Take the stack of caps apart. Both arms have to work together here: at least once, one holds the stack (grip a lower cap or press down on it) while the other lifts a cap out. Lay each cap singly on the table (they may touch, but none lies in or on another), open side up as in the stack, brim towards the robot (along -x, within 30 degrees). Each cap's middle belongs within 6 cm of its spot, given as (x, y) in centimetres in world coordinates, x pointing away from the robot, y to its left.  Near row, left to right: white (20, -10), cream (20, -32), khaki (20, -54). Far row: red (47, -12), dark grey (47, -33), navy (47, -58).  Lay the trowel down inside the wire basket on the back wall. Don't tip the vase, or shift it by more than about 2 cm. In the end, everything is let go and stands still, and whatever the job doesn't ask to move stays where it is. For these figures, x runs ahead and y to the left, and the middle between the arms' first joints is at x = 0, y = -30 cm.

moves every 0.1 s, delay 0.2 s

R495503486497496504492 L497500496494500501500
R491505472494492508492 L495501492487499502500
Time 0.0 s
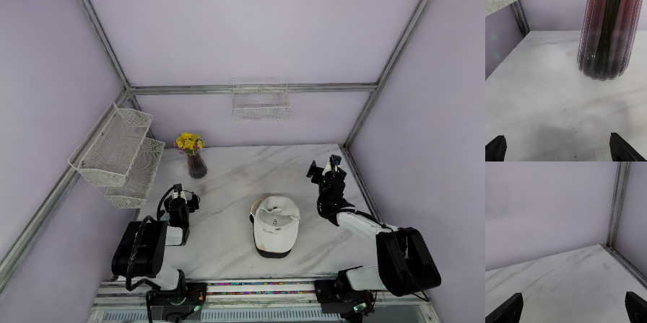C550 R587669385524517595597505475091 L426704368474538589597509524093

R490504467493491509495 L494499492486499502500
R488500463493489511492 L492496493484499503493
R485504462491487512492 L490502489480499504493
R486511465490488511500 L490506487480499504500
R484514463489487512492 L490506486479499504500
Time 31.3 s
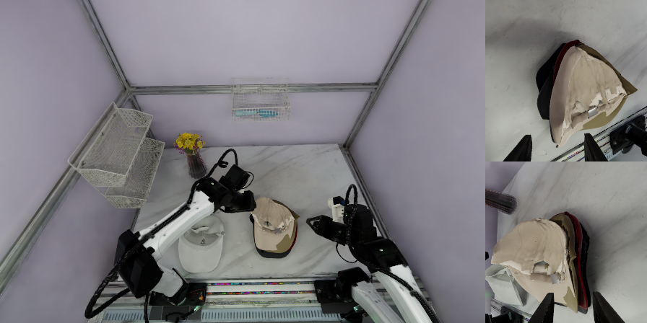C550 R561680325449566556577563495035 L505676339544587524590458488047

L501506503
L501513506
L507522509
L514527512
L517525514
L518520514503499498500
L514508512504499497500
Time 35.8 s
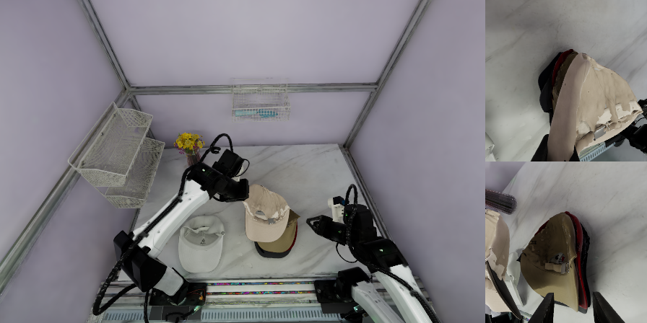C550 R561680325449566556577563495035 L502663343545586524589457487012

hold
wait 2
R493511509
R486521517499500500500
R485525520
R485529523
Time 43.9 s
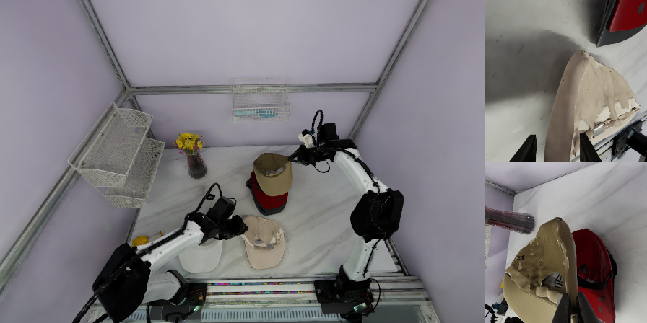C550 R550667389434567535575564518007 L497702325553582521582444511039

R521506476500503498494 L492465504501500501500
R522511474499503497494 L494473508499498503500
R526515466498504497494 L494472514499496504500
R520512476498503498494 L495479513500496503500
R519511477499502498494 L499486522500494505496
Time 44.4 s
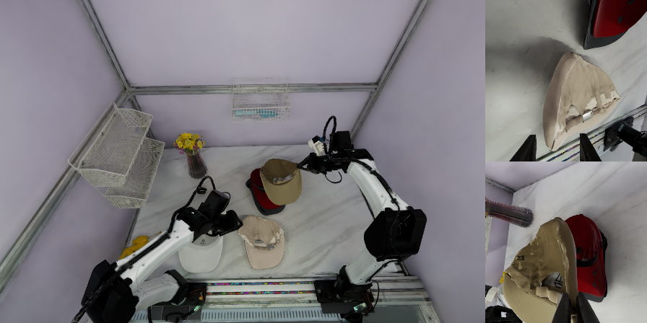C550 R558665376437568539577562515007 L493688327552582524582444511039

R519515475498502498494 L502491531500491507500
R523521466496503497494 L506490544501487509500
R518517473496502498494 L505489537502488506500
R517517473497502498494 L504488537503487506500
R518522471496501498494 L503488538502486507500
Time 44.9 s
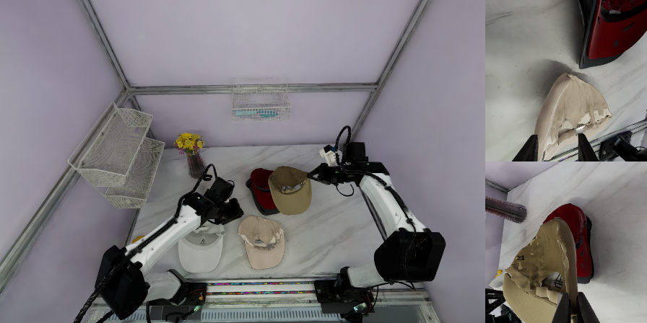C550 R566665365441568543579560513007 L495685339543586528585452519036

R522528465495502499494 L506487546502485508500
R517523473496501499494 L504489537502488506500
R516523472496501499494 L503492535502487507493
R516525469496501499494 L502492536501486508493
R520529463495502500494 L505490545502485509500
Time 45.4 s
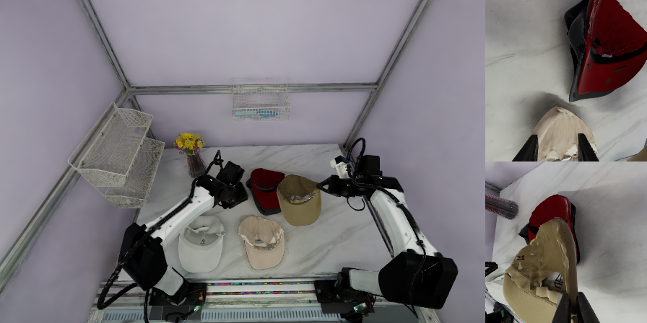C550 R574669356444569546581558512007 L497682352531588535586458529033

R514525471495501500494 L503493533502488507500
R513524471495500500494 L501508524501491506500
R514526468495500501494 L501521519500493505500
R519530461494501501494 L505529525500494504500
R512525469494500501494 L507520522501495502500
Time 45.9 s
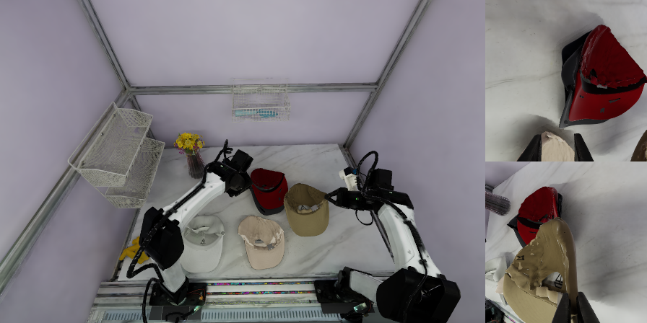C550 R582674345448570549583556509007 L498682365519590539585465539029

R509524469494498502494 L506506518503496499500
R510526466494498502494 L504492514505497498500
R514530459494500503494 L504488512505497497500
R507525467494499503494 L503490510505498498500
R498528475495497504494 L503491509504498498500
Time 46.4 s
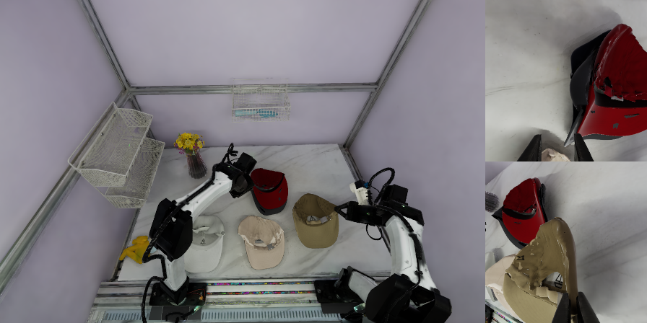C550 R591680335453572551585553504007 L500690368516592536585469541029

R494531483495496505494 L502492508504498499500
R494534484495497505494 L501494506
R498531488496499504494 L500498503
R498526492497499504494
R498521494497499504494
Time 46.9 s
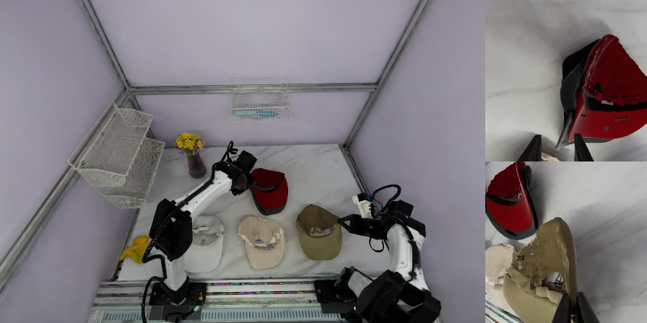C550 R592689328452573549585553504007 L500687370516590541584466542029

R497519495496499505494
R496519495496500505494
R495520494495500506494
R494521493495500506494
R494520494495500506494
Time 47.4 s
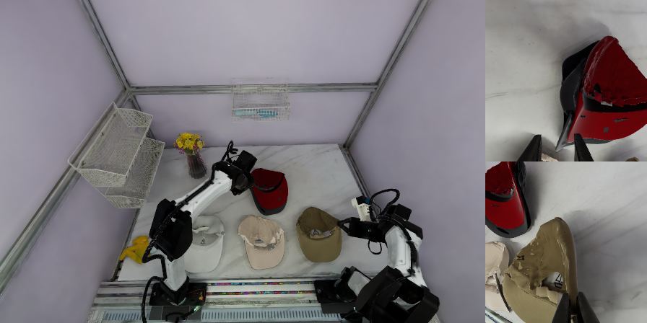C550 R593693328453573550586551506007 L500687370516590541584466542029

R494518494495501506494
R494515494495501506494
R496515494495500505494
R496514494495500504494
R496514493495500504494
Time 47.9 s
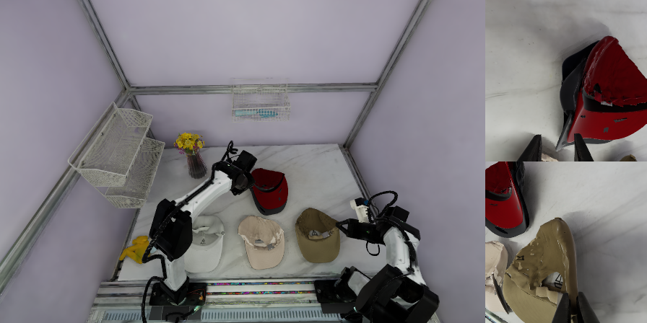C550 R592694328452572550585553506007 L500687370516590541584466542029

R496514493495500504534
R497512494495500503534
R498508495496500502524
R500503497
R500502498
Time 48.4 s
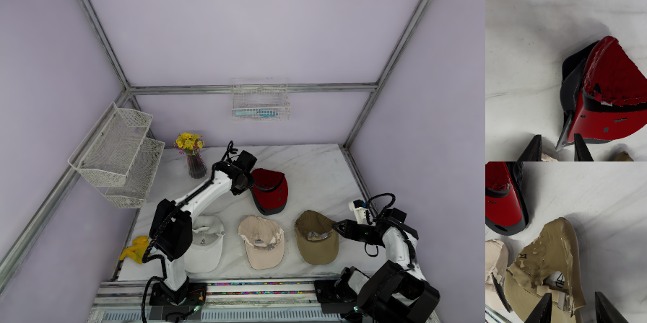C550 R592697327449572548583556505039 L500687370516590541584466542029

R499502498
R499501498
R499501498
R499501498
R499501498
R499501498
hold
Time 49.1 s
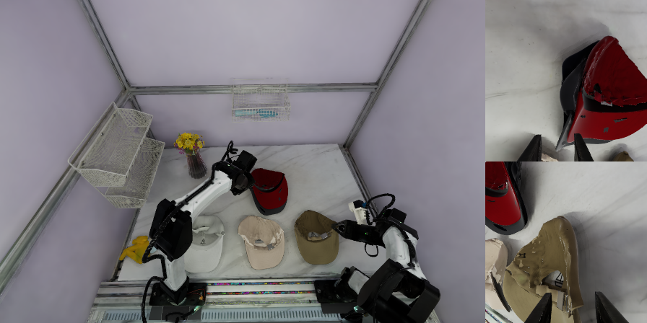C550 R592698327450572548583556504039 L500687370516590541584466542029

hold
hold
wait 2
R506487495 L499504505498503502500
R512474489 L499507511497506505500
R517462485 L500509515496508507500
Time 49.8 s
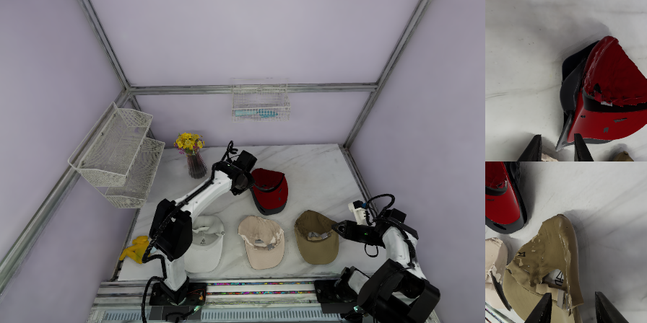C550 R592697326450572547583556502039 L500688371516590540585467542029

R511468489502497499500 L499504513497507505500
R500471495500495500500 L500510510498506503500
R492472501499495501500 L502517509499504501500
R486475516499496500500 L504519509500504500500
R481482528499498500500 L505519510
